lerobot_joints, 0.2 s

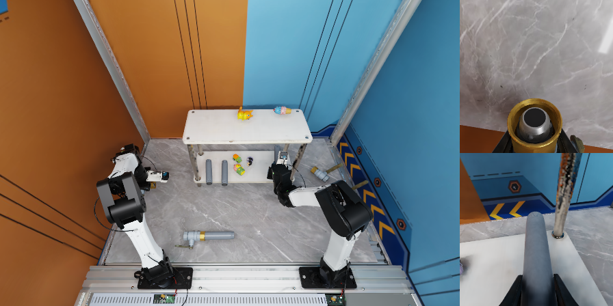R joints 27 106 47 38 33 14, 462 -175 119, 94 -14 -30, -16 -99 -2, 33. L joints 22 116 90 -59 0 105, 376 458 65, 9 4 -100, -99 -12 -9, 40. Camera -124 53 893, 65 1 -76, 0 -100 -1
{"right_j1.pos": 26.8, "right_j2.pos": 106.1, "right_j3.pos": 46.9, "right_j4.pos": 38.4, "right_j5.pos": 33.4, "right_j6.pos": 13.7, "right_grip.pos": 35, "left_j1.pos": 22.5, "left_j2.pos": 116.3, "left_j3.pos": 90.2, "left_j4.pos": -58.5, "left_j5.pos": 0.0, "left_j6.pos": 105.3, "left_grip.pos": 42}

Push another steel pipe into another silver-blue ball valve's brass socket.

{"right_j1.pos": 31.6, "right_j2.pos": 96.0, "right_j3.pos": 39.3, "right_j4.pos": 40.9, "right_j5.pos": 38.6, "right_j6.pos": 16.3, "right_grip.pos": 0, "left_j1.pos": 18.6, "left_j2.pos": 104.6, "left_j3.pos": 81.2, "left_j4.pos": -55.4, "left_j5.pos": 1.8, "left_j6.pos": 101.7, "left_grip.pos": 0}
